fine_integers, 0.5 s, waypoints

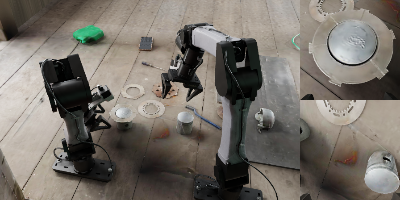R 271 -22 132, -15 25 -96, 38 -88 -29, 91. L 188 222 52, 41 -59 -69, -83 -56 -2, 81. Camera -506 -101 787, 74 16 -66, 22 -98 0
27144,-2219,13215,-27943,-5852,1343,9128,18753,22183,5159,22907,-12348,9955,8080

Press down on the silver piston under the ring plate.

26355,5805,12215,-26638,-6380,1690,9189,18286,21644,5320,22702,-12065,9896,7994
